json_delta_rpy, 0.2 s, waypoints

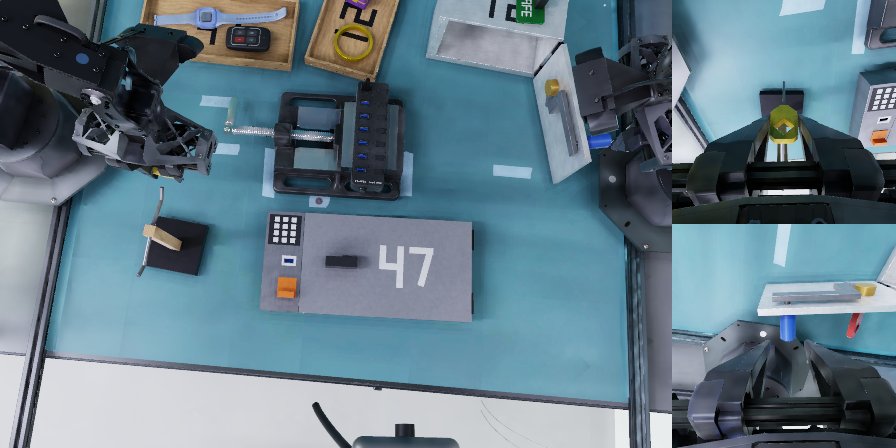R 33 -334 149, 1 0 -100, 98 18 1, 34. L -65 242 130, -13 1 -99, -10 -99 1, 25. Camera -250 14 790, 20 1 -98, 8 -100 1

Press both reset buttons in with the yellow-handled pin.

{"right": {"position": {"x": 0.0, "y": 0.0, "z": -0.2}, "rotation": {"roll": 0.5, "pitch": 0.1, "yaw": -0.2}}, "left": {"position": {"x": 0.7, "y": 0.1, "z": -0.2}, "rotation": {"roll": 0.0, "pitch": -0.5, "yaw": -0.3}, "grip": 0.19}}
